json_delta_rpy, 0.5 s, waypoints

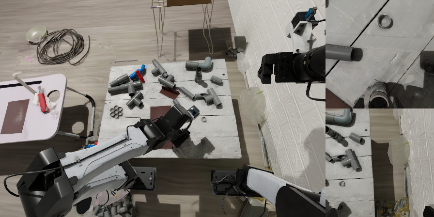R 273 -254 306, 45 1 -89, 0 -100 -1, 95. L 184 1 55, 31 -36 -88, -75 -66 0, 34. Camera 0 0 700, 39 12 -91, 5 -99 -11

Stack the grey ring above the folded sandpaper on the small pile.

{"right": {"position": {"x": 0.0, "y": 0.2, "z": 0.0}}, "left": {"position": {"x": 0.9, "y": -0.9, "z": 30.0}, "rotation": {"roll": -0.3, "pitch": -0.6, "yaw": 0.0}, "grip": 0.37}}
